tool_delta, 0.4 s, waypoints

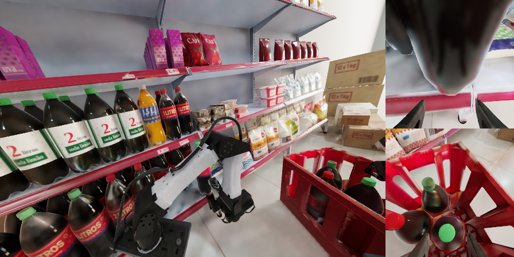R 625 390 328, 29 61 73, 93 0 -36, 44. L 11 547 466, -38 36 85, 91 0 41, 60. Camera 590, -5 30 95, 98 18 0

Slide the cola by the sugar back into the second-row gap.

R492497502503499498501 L499499500500500501499
